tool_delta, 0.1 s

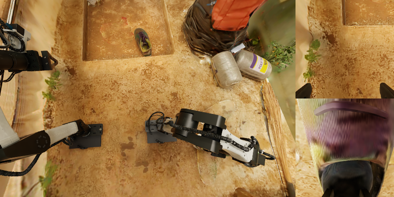R 361 662 -81, 1 100 1, -18 1 -98, 28. L -418 430 261, -4 87 49, 100 0 8, 94. Camera 744, 3 97 25, 100 -3 0

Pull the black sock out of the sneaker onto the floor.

R499503503499499499472 L500500500
